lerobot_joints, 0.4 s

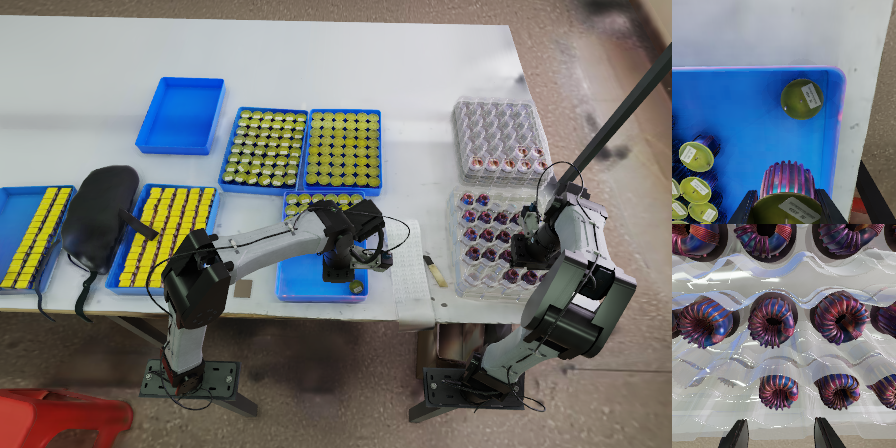R joints -26 95 68 -62 -1 -23, 264 -439 67, 3 1 -100, -7 -100 -1, 39. L joints -55 113 93 -64 -1 35, 231 -15 74, 7 -8 -99, -100 -1 -7, 34. Camera -136 -14 913, 51 1 -86, 3 -100 0
{"right_j1.pos": -26.4, "right_j2.pos": 94.6, "right_j3.pos": 67.7, "right_j4.pos": -61.7, "right_j5.pos": -1.1, "right_j6.pos": -22.6, "right_grip.pos": 42, "left_j1.pos": -55.1, "left_j2.pos": 113.3, "left_j3.pos": 92.7, "left_j4.pos": -63.5, "left_j5.pos": -0.9, "left_j6.pos": 34.8, "left_grip.pos": 37}

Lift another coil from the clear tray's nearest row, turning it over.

{"right_j1.pos": -26.1, "right_j2.pos": 95.9, "right_j3.pos": 65.0, "right_j4.pos": -60.6, "right_j5.pos": -0.4, "right_j6.pos": -23.4, "right_grip.pos": 41, "left_j1.pos": -55.2, "left_j2.pos": 116.9, "left_j3.pos": 90.2, "left_j4.pos": -60.7, "left_j5.pos": -0.8, "left_j6.pos": 33.3, "left_grip.pos": 24}
